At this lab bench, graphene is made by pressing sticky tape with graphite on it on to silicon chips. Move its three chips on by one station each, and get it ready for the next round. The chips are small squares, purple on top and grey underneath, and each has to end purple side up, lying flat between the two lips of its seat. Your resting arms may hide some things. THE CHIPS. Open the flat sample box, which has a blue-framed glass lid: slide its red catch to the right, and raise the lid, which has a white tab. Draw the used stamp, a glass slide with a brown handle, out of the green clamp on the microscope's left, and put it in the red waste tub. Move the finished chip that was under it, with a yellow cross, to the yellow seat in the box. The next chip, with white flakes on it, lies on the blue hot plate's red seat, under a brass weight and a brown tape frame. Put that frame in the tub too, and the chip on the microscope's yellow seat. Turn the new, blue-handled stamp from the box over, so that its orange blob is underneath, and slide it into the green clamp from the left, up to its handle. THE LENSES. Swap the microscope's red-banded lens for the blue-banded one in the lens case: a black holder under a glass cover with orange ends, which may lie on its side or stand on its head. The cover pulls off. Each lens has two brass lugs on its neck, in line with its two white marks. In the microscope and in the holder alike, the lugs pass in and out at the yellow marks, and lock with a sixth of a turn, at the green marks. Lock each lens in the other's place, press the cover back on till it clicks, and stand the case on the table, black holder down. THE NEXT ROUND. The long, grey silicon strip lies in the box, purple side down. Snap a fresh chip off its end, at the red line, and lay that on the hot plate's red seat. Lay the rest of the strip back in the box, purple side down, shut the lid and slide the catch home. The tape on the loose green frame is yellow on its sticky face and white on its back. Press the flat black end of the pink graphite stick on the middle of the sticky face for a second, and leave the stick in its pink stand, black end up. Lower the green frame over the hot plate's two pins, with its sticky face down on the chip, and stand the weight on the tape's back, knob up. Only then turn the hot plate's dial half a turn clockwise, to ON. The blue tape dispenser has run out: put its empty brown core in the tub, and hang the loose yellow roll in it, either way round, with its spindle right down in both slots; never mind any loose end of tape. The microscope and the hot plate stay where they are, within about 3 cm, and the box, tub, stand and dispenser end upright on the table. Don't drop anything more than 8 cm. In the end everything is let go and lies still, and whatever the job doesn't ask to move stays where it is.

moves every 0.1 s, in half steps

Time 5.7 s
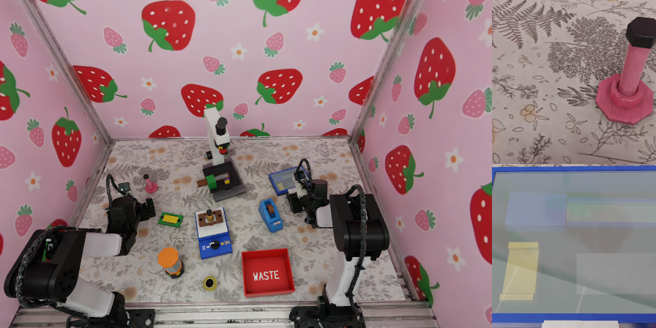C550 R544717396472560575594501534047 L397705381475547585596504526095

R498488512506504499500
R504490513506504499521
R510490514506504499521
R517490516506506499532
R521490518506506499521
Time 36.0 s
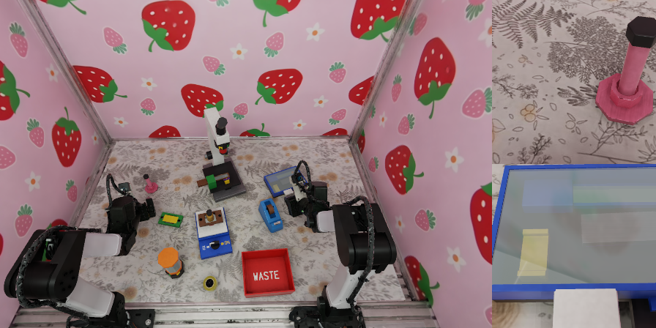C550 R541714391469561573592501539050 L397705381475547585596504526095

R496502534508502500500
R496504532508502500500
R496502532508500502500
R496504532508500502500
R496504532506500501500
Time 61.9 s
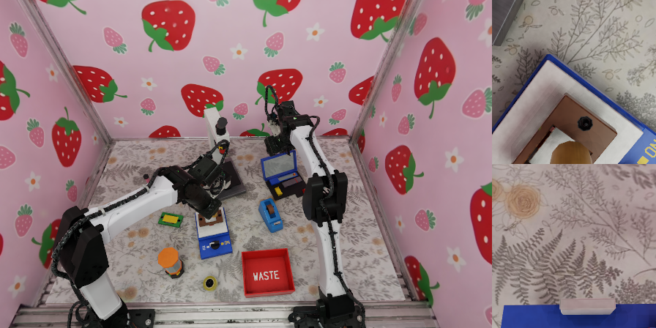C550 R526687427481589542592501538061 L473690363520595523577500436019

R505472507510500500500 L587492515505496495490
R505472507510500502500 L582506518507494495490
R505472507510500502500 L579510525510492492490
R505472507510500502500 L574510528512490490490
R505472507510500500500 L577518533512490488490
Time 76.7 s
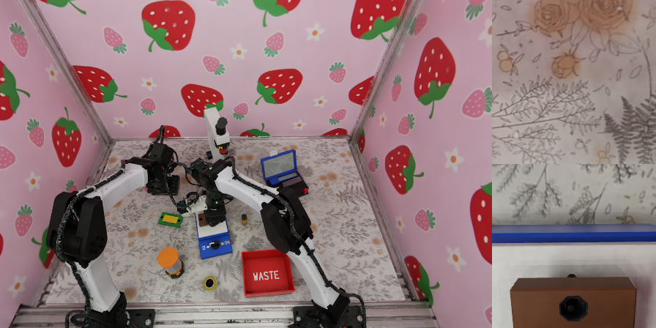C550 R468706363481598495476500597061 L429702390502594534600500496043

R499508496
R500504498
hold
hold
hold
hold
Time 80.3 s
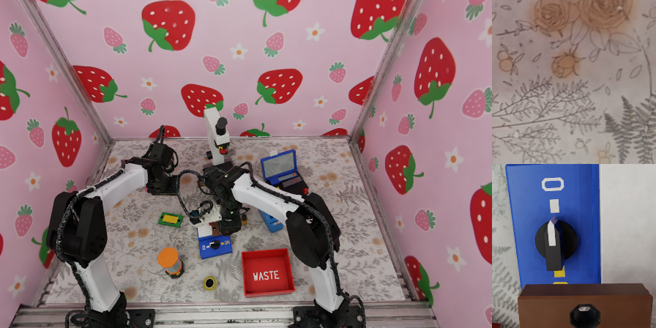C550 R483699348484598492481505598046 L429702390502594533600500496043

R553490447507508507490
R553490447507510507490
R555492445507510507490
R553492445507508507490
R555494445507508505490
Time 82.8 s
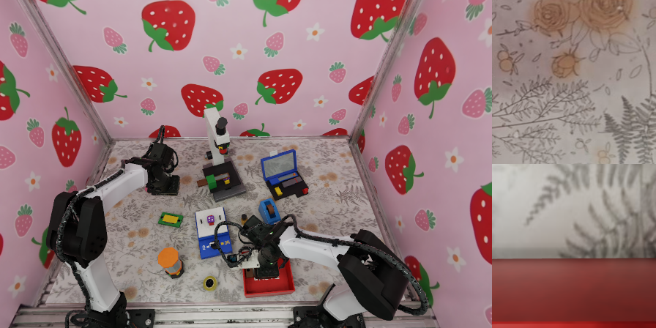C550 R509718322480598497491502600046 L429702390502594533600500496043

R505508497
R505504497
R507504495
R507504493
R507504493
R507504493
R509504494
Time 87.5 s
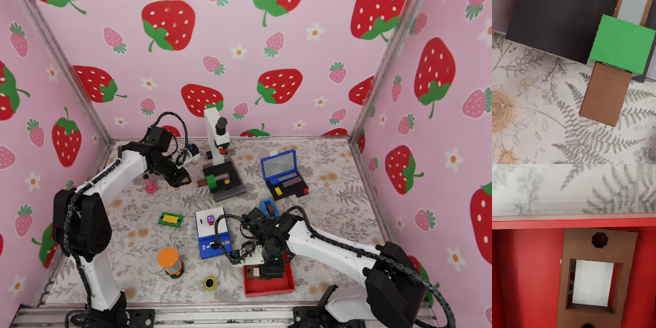C550 R512704320484599495492504600060 L445689395536589529561502421043

R476476518506500511500 L522506492497542493500
R474476517506500511500 L516508493495528493500
R474476517506500511500 L514510492493526493500
R474476517506500511500 L515508495493526493500
R474476517506500511500 L518506499496530491500
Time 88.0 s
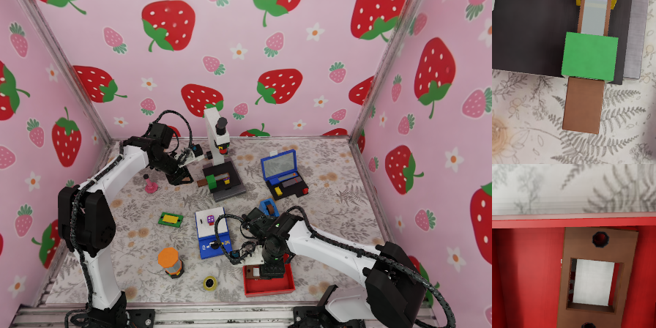C550 R512704320484599495492504600060 L448687395541588524546503411043

R474476517506500511500 L517508497496528491500
R477480514506500509500 L511510494494520491500
R484488509503500507500 L508512491493512493500
R491494504 L505514493493508493500
R491496502 L503514496493504493500
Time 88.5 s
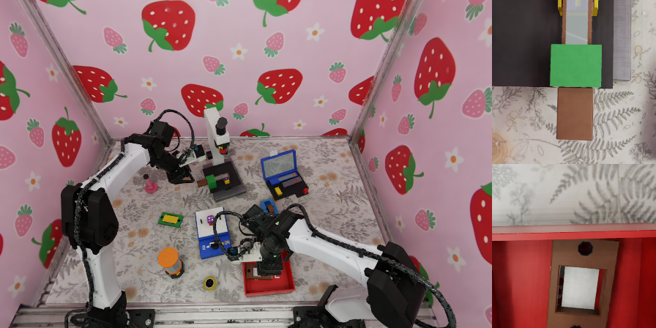C550 R510702322482598497492501600060 L449686395543588521538503407043

R491496502 L503514496493504493500
R491496502 L503514496491502492500
R491496502 L503514496491502492500
R491496502 L503514496491502492500
R493496503 L504514499493502493500
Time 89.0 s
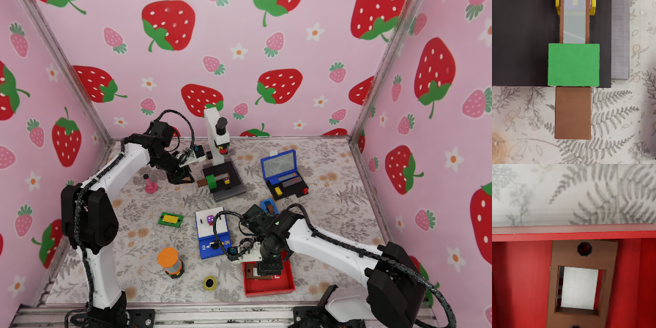C550 R510701322482598497492501600060 L449686395544588520537503407043

R494498501 L504514499493502493500
R496498501 L502512498495502493500
R496498501 L502508498495502495500
R496498501 L502510498495502495500
L502510498495502495500
L502510500495502495500
L502510500495502495500
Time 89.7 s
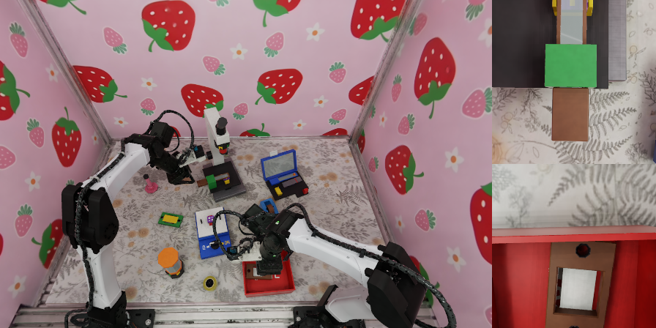C550 R510701322481598498492501600060 L449687394545587519537502407043

L502508500497502495500
L502508498497502495500
L502508498497502495500
L502508498497502495500
L502508498497502495500
L502508498497502495500
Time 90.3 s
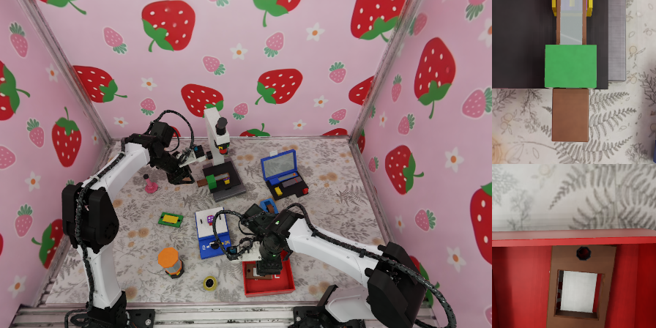C550 R509701322480598497491501600060 L450687395545587519537501407043

L502508498
L502508500
L502508500
L500508500
hold
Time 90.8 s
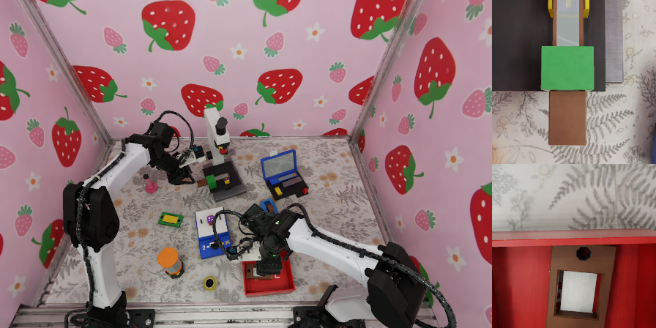C550 R509701322480598497491501600060 L450688394547587517536499407043

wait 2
L511522504
L523538508
L523540506
L525544507
L527536507
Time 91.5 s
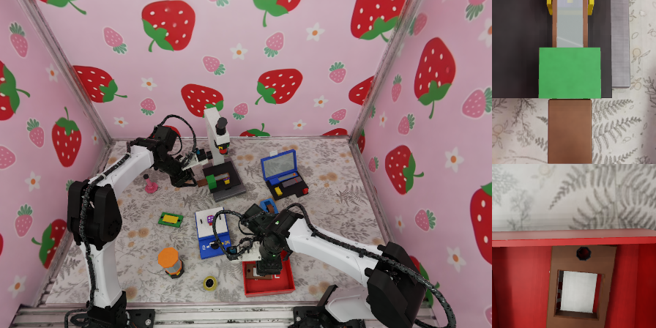C550 R509701322480598497491501600060 L451693395547587517536499407043

L527532509
L519524506
L517524505
L515522505
L516524503
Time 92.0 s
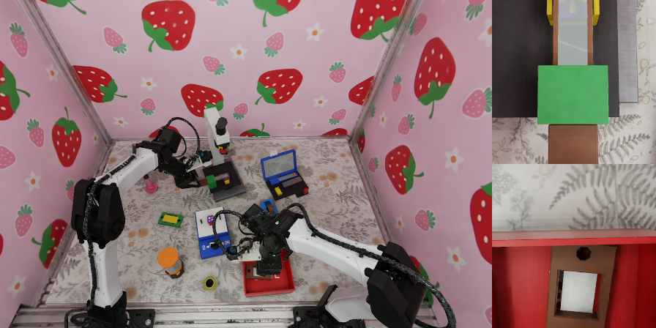C550 R509701322480598497491501600060 L454697397547586518535500406043

L516526501
L516526501
L516524503
L514522501
L510516500
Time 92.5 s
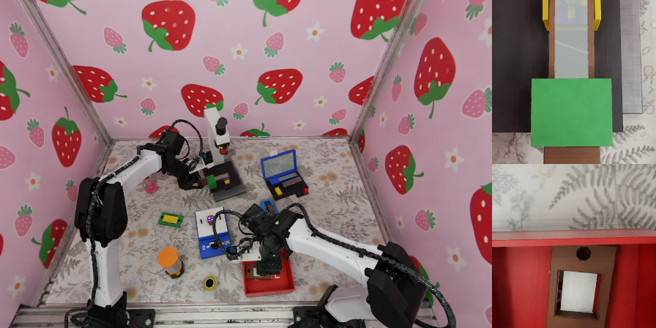C550 R509701322480598497491501600060 L456700398548586517535499406043

L507512497
L506510499
L505510497
L505510497
L505510497
L505510497
L505510497
L505510497
L505510497
L505510497
L505510497
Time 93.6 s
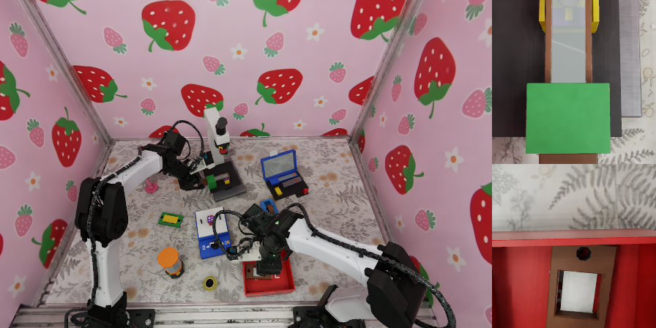C550 R509701322480598497491501600060 L457700397548586517536499407043

L502506498
L500504502
L498504502
L498504502
L498502502
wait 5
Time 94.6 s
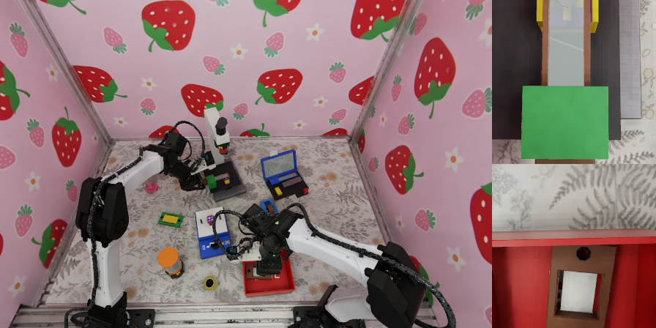C550 R509701322480598497491501600060 L457701397547587518536499407043

L498502502500502500493
L498502500500502500493
L500500500500502500486
L500498500500500500486
L500498500500500500486
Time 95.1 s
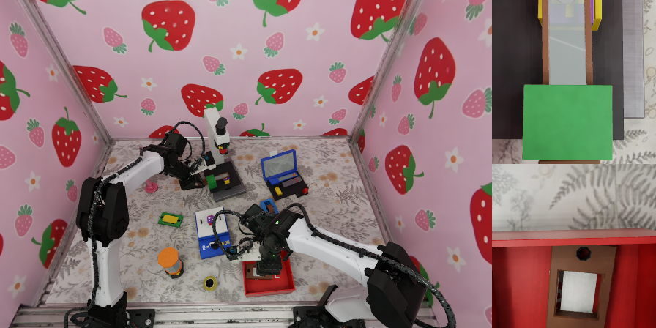C550 R509701322480598497491501600060 L457701398546587518536500407027

L500498500500502498486
L500498498500502498486
L500498498500502498493
L500498498500502498493
L500496498500502498493
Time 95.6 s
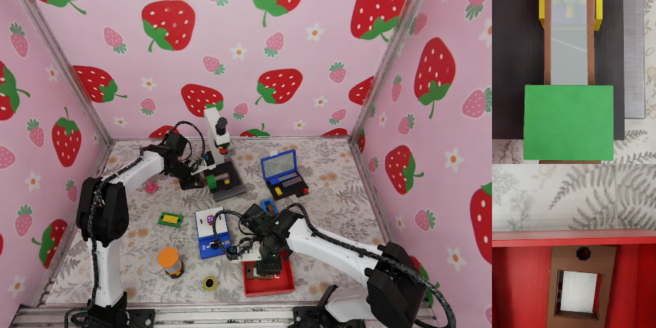C550 R509701322480598497491501600060 L457701398546587518536500407026

hold
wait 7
L501498496
L503498496
L501498496
hold
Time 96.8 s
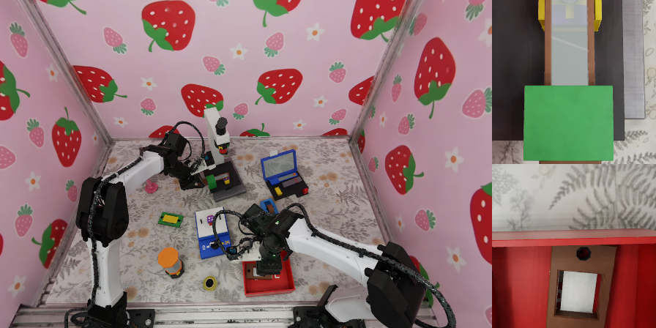C550 R509701322480598497491501600060 L457702398547586518536500407026

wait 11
L494498497497498504490
L489496496497498504490
L482496497497496506490
L484494497497496506490
L481494494495496507490
L475494491494496509490
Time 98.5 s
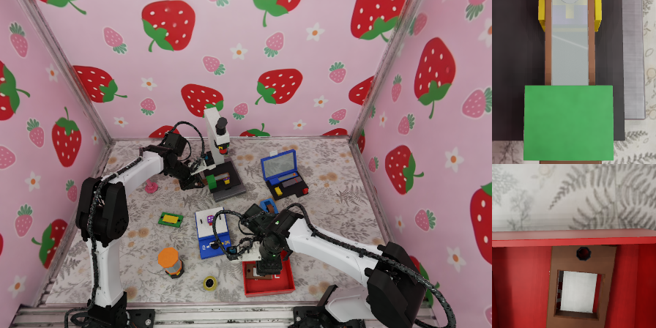C550 R509701322480598497491501600060 L457702398547586518536500407026

L473494491494494509490
L469494490494496509490
L469494490494496509490
L469494490497496507490
L469494490497496507490
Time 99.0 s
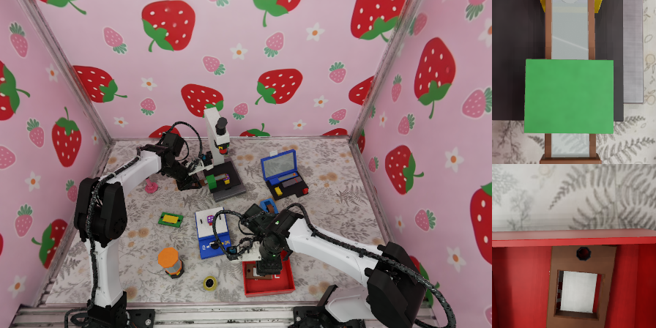C550 R509701322480598497491501600060 L454701396546587516537498407026

L467494490499498506490
L471496490499498506490
L471496490
L473496493
L473496493
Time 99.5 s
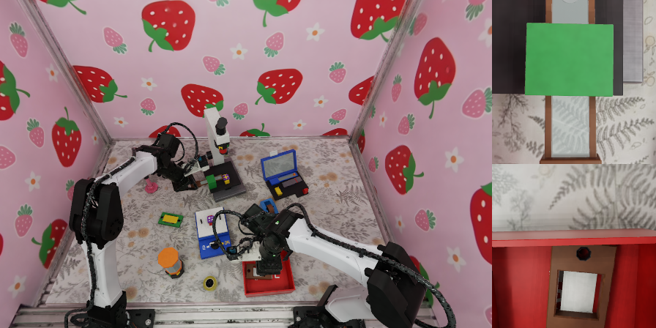C550 R509701322480598497491501600060 L450701395545588516537498407026

L473496493
L471496492
L473496493
L473496493
L473496493
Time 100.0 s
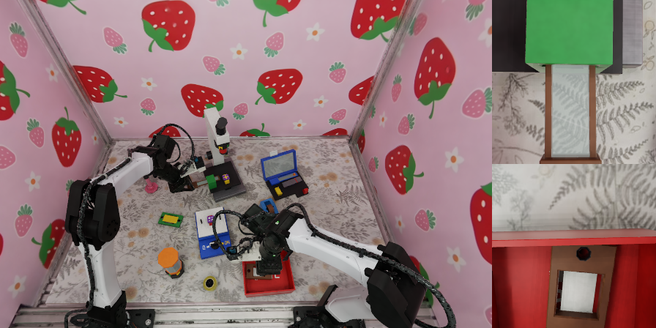C550 R509701322480598497491501600060 L447701394545588516537498407026

L473496493
L473496493
L473496493
L473496493
L473496493
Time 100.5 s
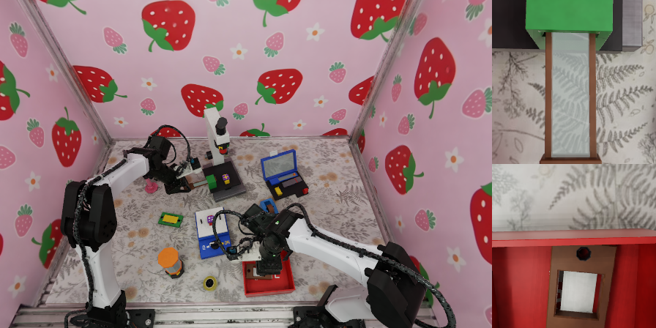C550 R509701322480598497491501600060 L444701392545588516537498407026

L473496493
L474494495
L474494495
L473496493
L473496493
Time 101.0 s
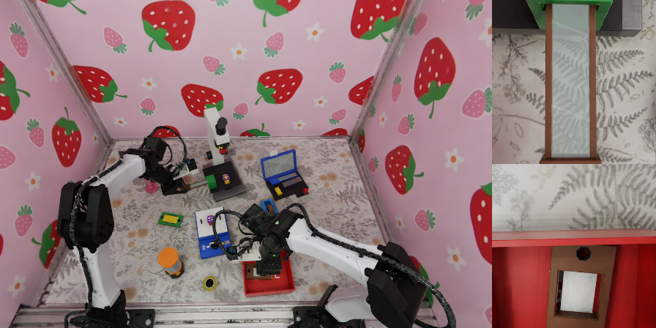C550 R509701322480598497491501600060 L441701391545588516537498407026

L473494493
L474494495
L474494495
L473494495
L473494493
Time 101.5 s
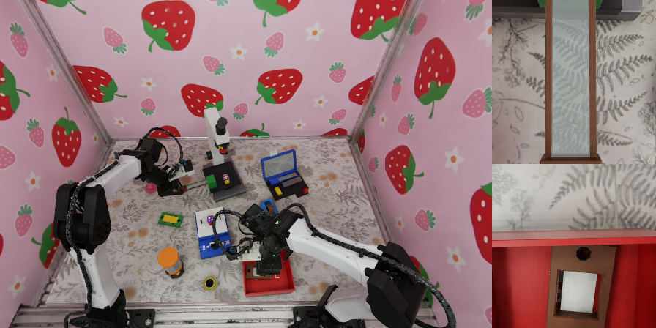C550 R509701322480598497491501600060 L439701390545588516537498407026

L475494493
L474494495
L473494495
L474492497
L475488503506498503490
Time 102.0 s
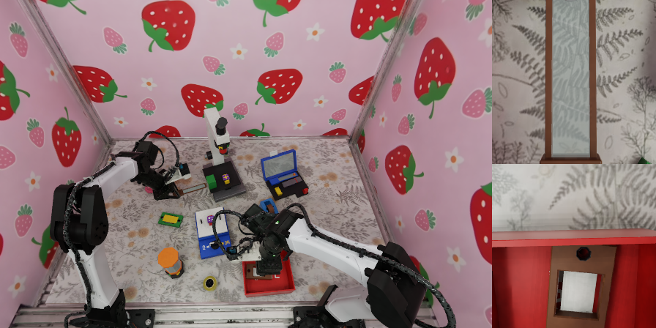C550 R509701322480598497491501600060 L435703387544589512537494407026

L474482507509498504490
L478480510510498502490
L475480512510498502490
L475482512510498502490
L476484510510498502490
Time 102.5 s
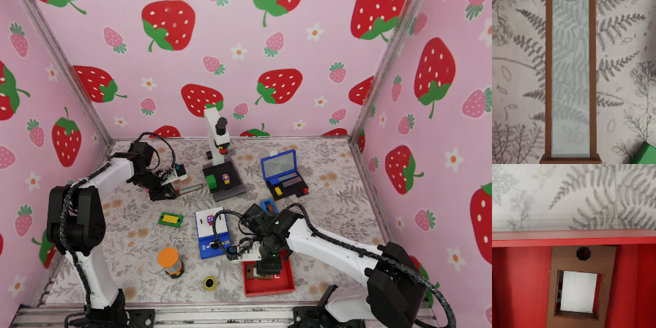C550 R509701322480598497491501600060 L432703386544589513537495407026

L478482508510498502490
L478480510510498502490
L477480512510500502490
L481482513510498502490
L488484512508498502490
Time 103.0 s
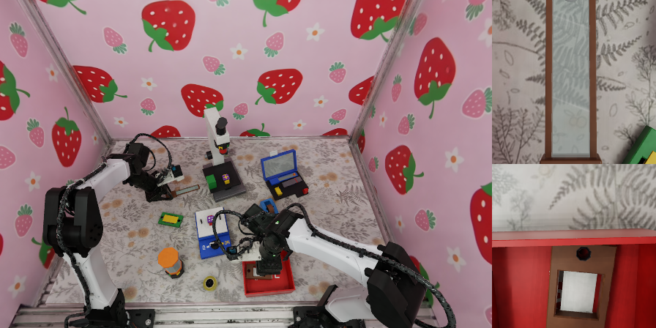C550 R509701322480598497491501600060 L429703385543589513537496407026

L491484513508498502490
L493482515508498502490
L493482515508498502490
L493482515508498500490
L493482515508498500490
L493482515508498502490
L493482515508498500490
L493482515508498500490
L493482515508498502490
L493482515508498500490
L493482517508498500490
L493482517508498500490
L493482515508498500490
L493482515508498500490
L493482515508498500490
L493482517508498500490
L493482517508498500490
L493482515508498500490
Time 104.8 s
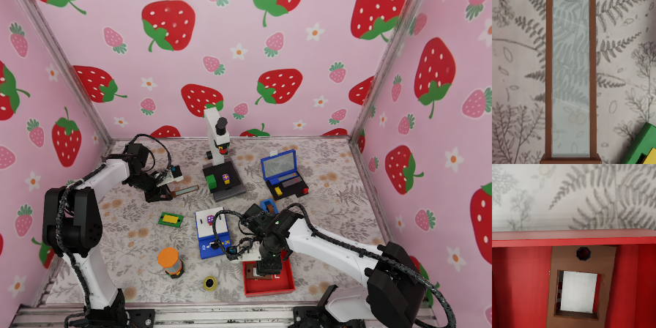C550 R509701322480598497491501600060 L429703385543589513537496407026

L495482515508498500490
L497482516508498500490
L497482514508498500490
L497484514506498501490
L497484514506498501490
L495484513506498501490
L497484516506498499490
R516494511500510500500 L517480495506500503490
R532488524500520500500 L539474475505504505490
R544482535500528500500 L557470456505504507490
R534482525502520502500 L549474469505504505490
R534478523502520502500 L544478470505500507490
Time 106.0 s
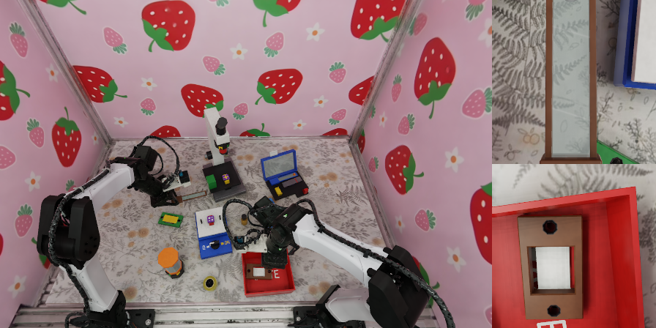C550 R514700327480598500504501600060 L437699377543590511531497405026

R538474526502522500500 L541484467502498509490
R547472531500528500500 L549484458502498511490
R549470534500528500500 L560476454502500509490
R551472532500528500500 L559474456502500509490
R551474530500528500500 L553478455502498511490
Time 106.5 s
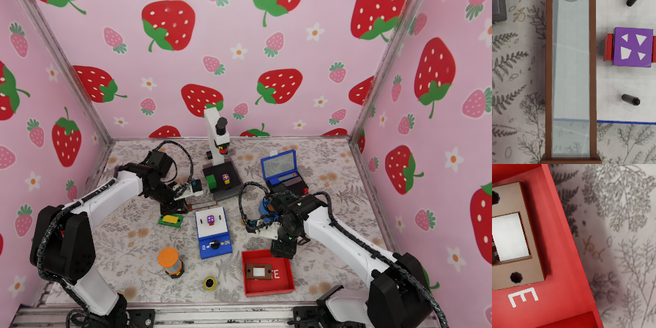C550 R522696334480598503521501598060 L447696367540591509527498404026

R549474530500528500500 L554482453502496511490
R549472530500528500500 L555484449500496510490
R549472530500526500500 L554482451500496510490
R549474530500528500500 L554482453500496510490
R549476530498528500500 L554484451502496511490
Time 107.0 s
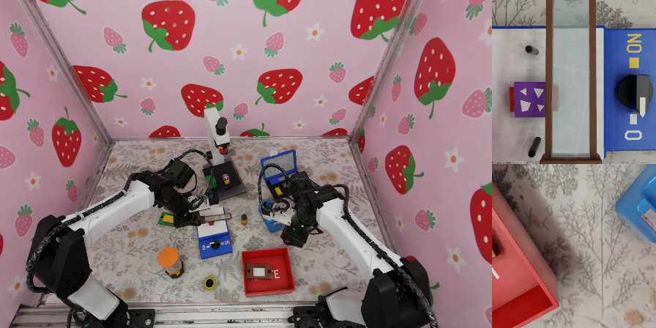C550 R533691342481598509543500590060 L461693353535593505521497402026

R547480529498528500500 L554484453502496511490
R531488518496518499500 L555484456504496509490
R518494503496508499500 L557486456504494509490
R505498495 L559484460505494507490
R505498495 L562482461507494507490
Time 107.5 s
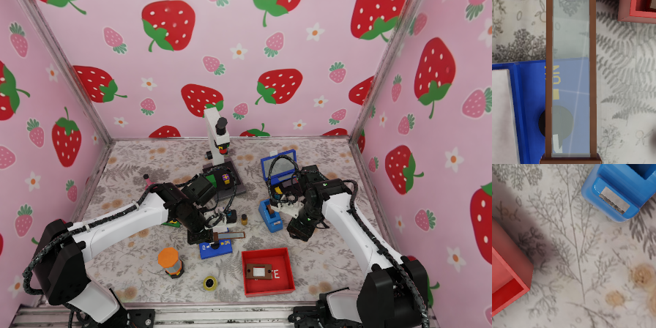C550 R537689345482598510551500586060 L472693339529596501515496401026

R505498497 L566482464507494505490
R504498499 L570486466507494505490
L570494465505494507490
L570500465504494509490
L570502463504494511490
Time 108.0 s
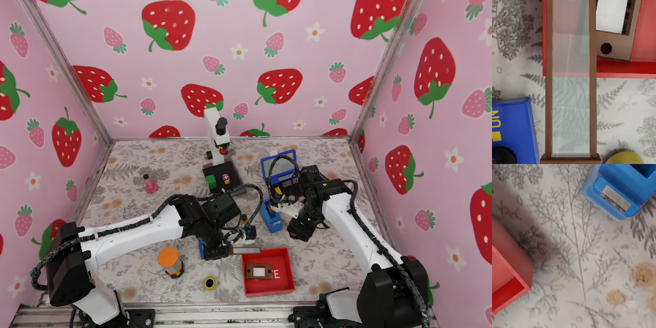C550 R538689345482598510551500586060 L485691327525597500511498401026

L571502461504496509490
L571502461504496509490
L569502460504496509490
L571508461504496509490
L571516459504496509490
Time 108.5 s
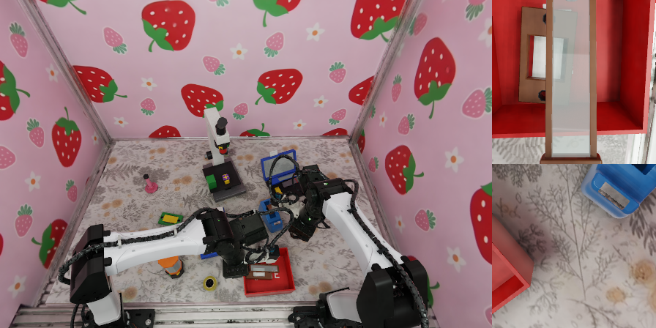C550 R538689345482598510551501586060 L498692315520598499506497400026

L554518472505494507490
L537536489505492505490
L524548505506490501490
L520542514506492499490
L520552514506492499490
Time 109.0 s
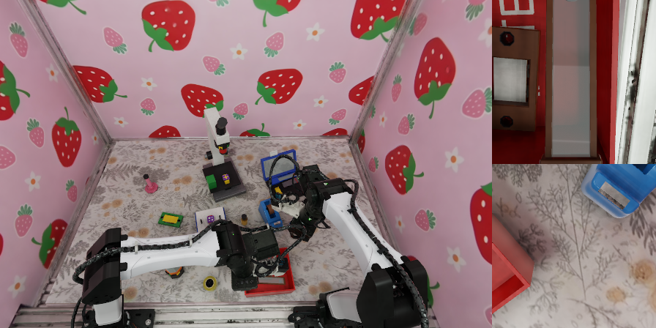C550 R538689345482598510551501586060 L501697310517598497506496400026

L521550516506494499490
L521550516507494497490
L521548516508494500490
L521536516509494498490
L521532516509494498490
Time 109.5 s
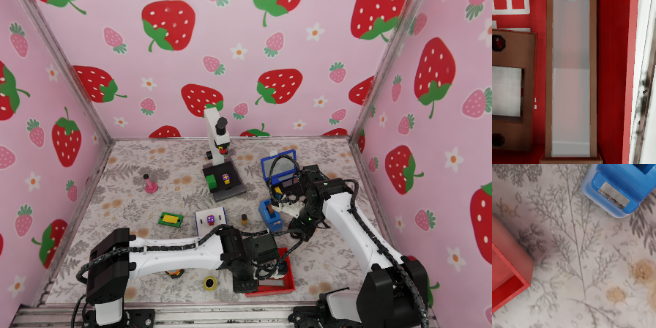C550 R538689345482598510551501586060 L502703310517598497507496400026

L519532516507496497490
L517532516506496499490
L515532515506496499490
L516534513506496499490
L514532513508496500490
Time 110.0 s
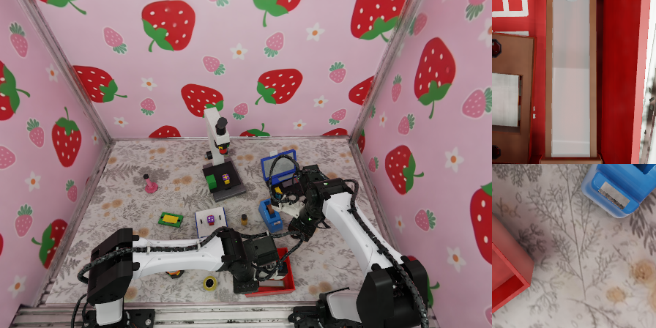C550 R538689345482598510551501586060 L502706310518598497507496400026

L515526515508496500490
L515522515508496500490
L515520515506496499490
L514520513506496501490
L514518513506496501490
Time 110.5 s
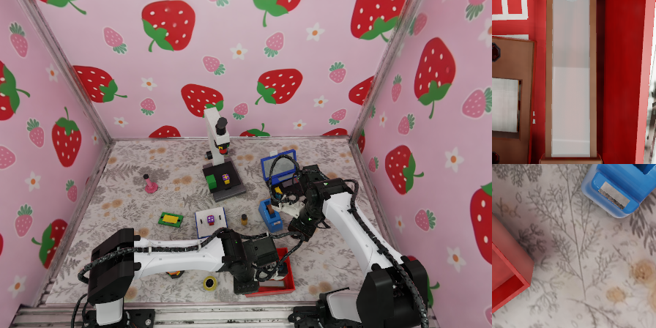C550 R538689345482598510551501586060 L502707310519598498507496400026

L514518513506496501490
L514516513508496502490
L514516513508496502490
L513516515506496501490
L513516515506496501490
L513516515506496501490
L514514513506496501490
L514514513508496500490
L514514513508496500490
L513514515508496502490
L511514514506496501490
L511514514506496501490
L512514512506496501490
L512514512506496501490
L512514512506496501490
L512514512508496502490
L512514512508496502490
L512514512508496502490
L511514514506496501490
L511514514506496501490
L512512512506496499490
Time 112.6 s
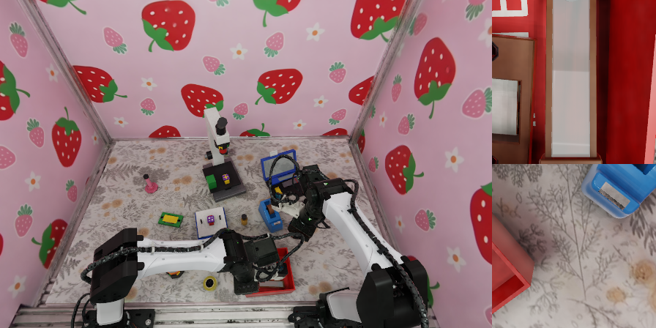C550 R538689345482598510551501586060 L502708310517598498507497400026

L514506511505496497490
L514506511505496497490
L512506510504496499490
L511506508
L511506508
L511506508504496499517
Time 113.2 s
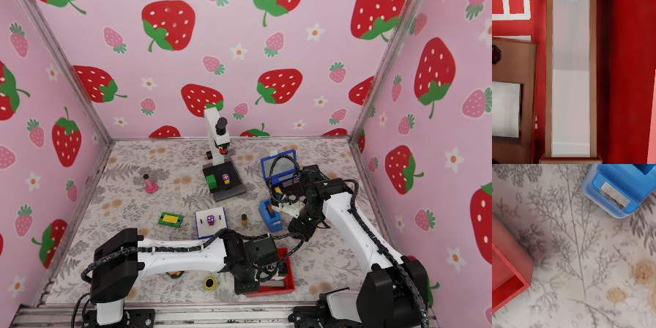C550 R538689345482598510551501586060 L503708311518598498507497400026

L511506508504496499517
L510506510504496499513
L510506510
L510506510
L511506508
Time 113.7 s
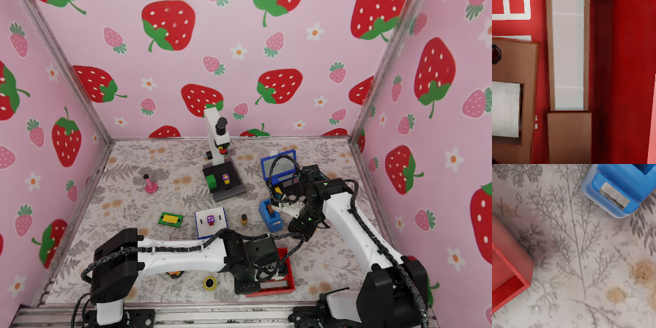C550 R538689345482598510551501586060 L503708311518598499507497400042

L511506508
L511506508
R476504520509508508500 L507490505
R452506540517514516500 L507472505
R452508540519514516500 L507466503
